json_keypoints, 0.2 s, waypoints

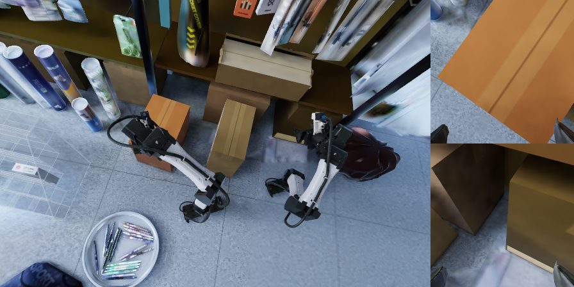R 188 -276 320, 84 -1 -55, -2 -100 -1, 92. L 277 400 324, 49 1 -87, 2 -100 1, 92. Camera -118 380 1186, 34 -24 -91, -29 -95 15
{"right": {"points": [88.0, -274.4, 386.2, 189.5, -219.9, 320.9, 187.1, -331.6, 319.6]}, "left": {"points": [218.8, 399.2, 428.4, 278.6, 344.1, 324.0, 275.9, 455.8, 323.3]}}

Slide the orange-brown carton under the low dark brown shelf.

{"right": {"points": [90.2, -272.6, 381.5, 191.8, -224.2, 316.4, 191.3, -324.0, 317.9]}, "left": {"points": [213.9, 405.0, 424.3, 273.4, 346.7, 321.5, 274.4, 458.5, 319.4]}}
